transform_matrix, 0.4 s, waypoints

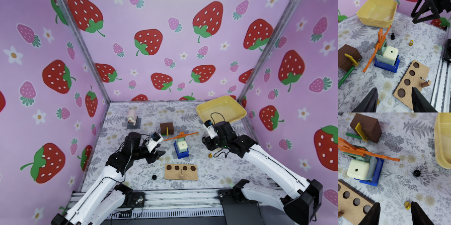R 259 -154 195, 54 30 -79, 44 -90 -4, 43. L 198 110 215, 37 -77 -52, -87 -49 10, 47. Camera -128 76 911, 64 -2 -77, -3 -100 0
right matrix: 0.715 0.442 0.541 0.259 0.328 -0.896 0.299 -0.154 0.617 -0.036 -0.786 0.195; gripper: 0.043
left matrix: 0.329 -0.867 0.374 0.198 -0.417 -0.489 -0.766 0.110 0.847 0.096 -0.523 0.215; gripper: 0.047

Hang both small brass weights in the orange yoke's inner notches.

right matrix: 0.405 0.860 0.311 0.228 0.584 -0.505 0.636 -0.228 0.704 -0.076 -0.706 0.090; gripper: 0.044
left matrix: 0.575 -0.404 0.712 0.209 -0.212 -0.913 -0.347 0.126 0.791 0.049 -0.610 0.142; gripper: 0.046
